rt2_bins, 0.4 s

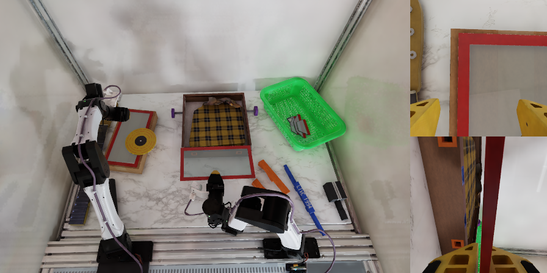R 270 -34 95, 100 -3 -6, 6 2 100, 2. L 555 391 120, 51 -13 -85, -15 -99 5, 60. Camera -104 1 986, 52 0 -85, -2 -100 -1

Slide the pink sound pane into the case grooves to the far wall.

0 129 125 120 127 130 128 255 128 128 128 128 128 128 90
